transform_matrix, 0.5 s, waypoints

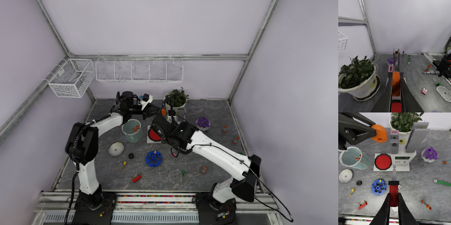R 253 -77 263, 63 4 -78, 5 -100 -1, 16. L 417 -7 253, 6 -99 -12, -100 -5 -2, 15. Camera -132 -64 886, 64 0 -77, 0 -100 0
right matrix: 0.779 0.049 0.626 0.253 0.030 -0.999 0.040 -0.077 0.627 -0.012 -0.779 0.263; gripper: 0.016
left matrix: -0.010 -0.998 0.055 0.417 -0.118 -0.054 -0.992 -0.007 0.993 -0.017 -0.117 0.253; gripper: 0.015

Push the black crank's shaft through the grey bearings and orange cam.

right matrix: 0.779 0.049 0.625 0.253 0.031 -0.999 0.040 -0.077 0.626 -0.012 -0.780 0.263; gripper: 0.000
left matrix: 0.004 -0.999 0.047 0.414 -0.120 -0.047 -0.992 -0.008 0.993 -0.001 -0.120 0.250; gripper: 0.000
